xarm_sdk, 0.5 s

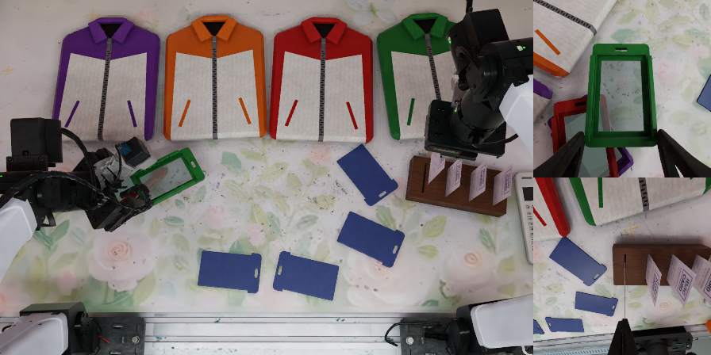R 273 -263 149, -2 0 -100, -20 -98 0, 0. L 236 221 77, 27 -54 -79, -86 -50 4, 66. Camera 1 -2 872, 30 1 -95, 0 -100 -1
right.set_servo_cartesian([272.8, -262.5, 149.5, 179.9, 0.9, -11.5])
right.set_gripper_position(4)
left.set_servo_cartesian([236.2, 220.9, 76.5, 176.8, -37.4, -57.9])
left.set_gripper_position(612)

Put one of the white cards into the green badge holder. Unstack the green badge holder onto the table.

right.set_servo_cartesian([269.7, -263.3, 159.2, 179.7, 0.6, -11.5])
right.set_gripper_position(0)
left.set_servo_cartesian([261.9, 160.1, 76.9, 179.1, -41.0, -84.1])
left.set_gripper_position(515)
